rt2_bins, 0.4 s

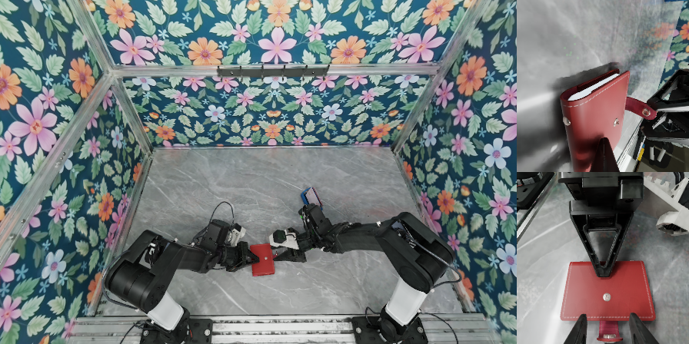R 219 9 51, -10 82 -56, 99 11 -2, 39. L 207 78 26, 8 -81 -58, 6 -58 81, 0. Camera -114 65 907, 62 0 -78, -1 -100 -1

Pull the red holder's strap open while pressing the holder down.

0 128 113 132 127 147 118 45 128 128 128 128 128 128 255
